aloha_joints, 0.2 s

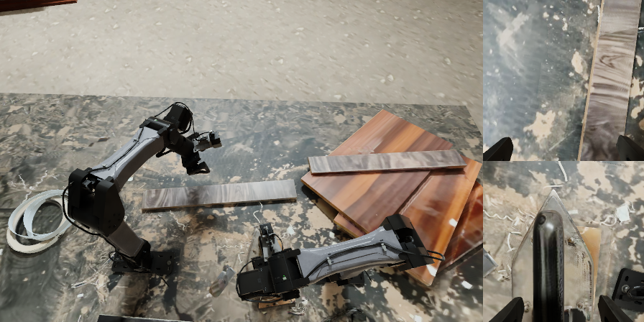R joints 104 77 60 -75 22 89, 6 -102 122, 36 5 -93, 27 -96 5, 66. L joints -20 96 80 -56 24 50, 325 130 145, 13 -47 -87, -96 -28 2, 92. Camera -116 -23 897, 51 2 -86, 4 -100 0
[-0.346, 1.671, 1.399, -0.979, 0.421, 0.868, 1.00, 1.819, 1.346, 1.050, -1.306, 0.382, 1.545, 0.72]

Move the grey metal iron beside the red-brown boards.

[-0.346, 1.671, 1.399, -0.979, 0.421, 0.868, 1.00, 1.811, 1.340, 1.028, -1.238, 0.375, 1.536, 0.65]
